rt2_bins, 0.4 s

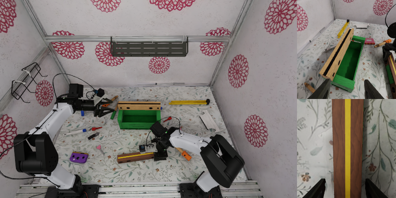R 182 -83 35, -4 34 -94, 99 13 0, 65. L 373 151 236, 26 -87 -42, -96 -28 -1, 57. Camera -117 -51 881, 64 0 -77, -1 -100 -1

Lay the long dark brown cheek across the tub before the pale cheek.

0 128 128 128 128 128 128 71 128 128 128 128 128 128 95
